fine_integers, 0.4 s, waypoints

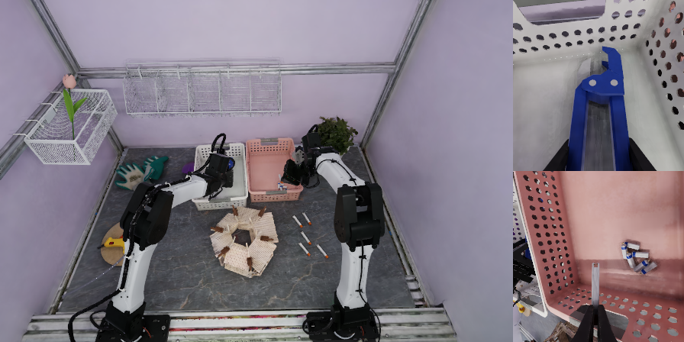R 465 -163 104, 28 52 -81, -12 -81 -57, 6. L 543 73 38, 72 -8 -69, -10 -99 1, 48. Camera -136 -53 874, 64 -1 -77, -2 -100 0
46482,-16310,10440,-25234,2626,-3179,595,54333,7322,3774,28388,-1397,12175,4793

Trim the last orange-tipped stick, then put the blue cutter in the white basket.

46426,-16300,10480,-25237,2552,-3198,0,54604,7559,3837,28489,-1107,12560,4664
